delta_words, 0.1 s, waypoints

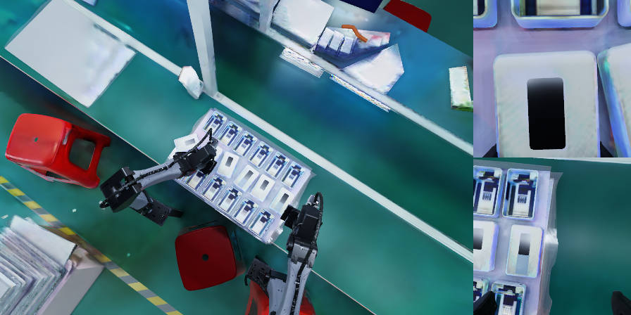R 244 1136 47, 21 87 45, 88 3 -47, 92. L -120 1294 289, 26 91 33, 81 -2 -59, 68. Camera 1317, 0 97 22, 100 0 0

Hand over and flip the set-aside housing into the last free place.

R left 2 down 7 near 12 tipnear 3 cw 2 open 1 L right 4 down 3 away 4 tipaway 1 cw 1 tipleft 1 close 7
